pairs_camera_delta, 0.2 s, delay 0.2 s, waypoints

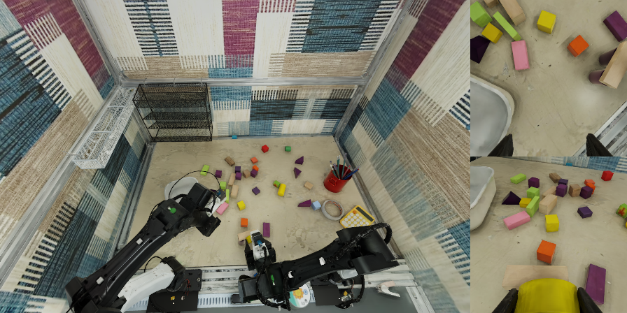R 70 317 752, -24 -44 87, 96 -24 14, 52. L -89 232 735, 30 33 89, 72 53 -44, 61. Camera 889, -1 -63 -78

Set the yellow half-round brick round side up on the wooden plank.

R: position x=-8 y=-7 z=-12 rotation rx=+2.1 ry=-2.2 rz=+1.5 grip=-41 | L: position x=+0 y=+0 z=+0 rotation rx=+0.0 ry=+0.0 rz=-0.2 grip=+1
